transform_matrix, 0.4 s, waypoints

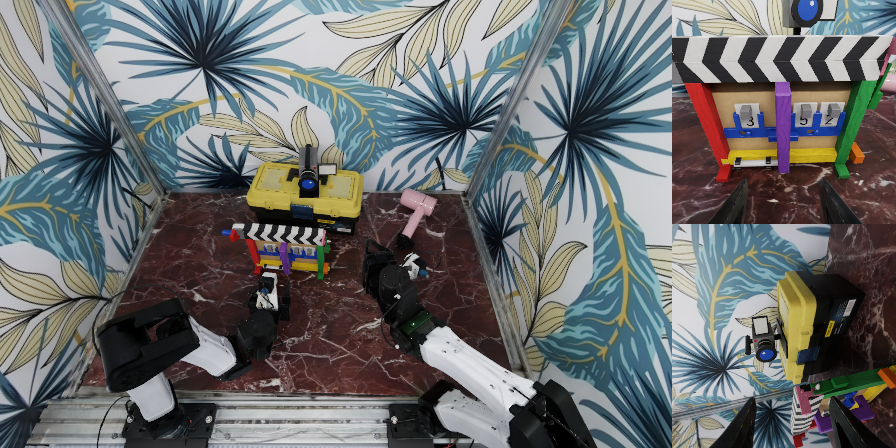R 331 -155 234, 95 22 -21, -22 1 -98, 50. L 301 79 120, 98 -11 -14, -11 -99 0, 50. Camera -109 -63 898, 62 -1 -79, 0 -100 2
right matrix: 0.216 -0.219 0.952 0.331 -0.975 0.005 0.222 -0.155 -0.054 -0.976 -0.213 0.234; gripper: 0.050
left matrix: 0.136 -0.111 0.984 0.301 -0.019 -0.994 -0.110 0.079 0.991 -0.003 -0.137 0.120; gripper: 0.050

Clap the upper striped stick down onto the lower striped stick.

left matrix: 0.130 -0.106 0.986 0.300 -0.006 -0.994 -0.106 0.080 0.992 0.008 -0.130 0.123
